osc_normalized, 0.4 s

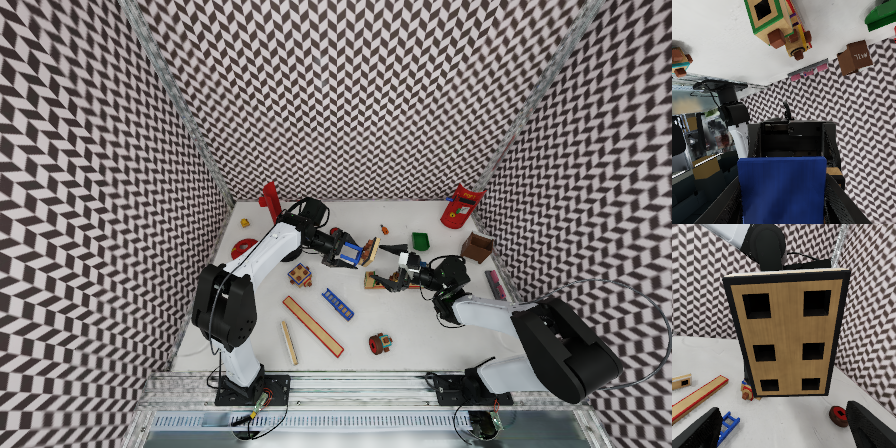R 289 -53 211, 32 94 7, 91 -33 26, 89. L 303 13 206, -21 -88 -42, 90 -34 27, 52. Camera -44 66 797, 63 1 -78, 0 -100 -1

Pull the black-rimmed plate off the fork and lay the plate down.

[0.027, 0.073, 0.015, 0.006, -0.004, -0.001, -0.96, 0.000, 0.000, 0.000, 0.000, 0.000, 0.000, 0.76]
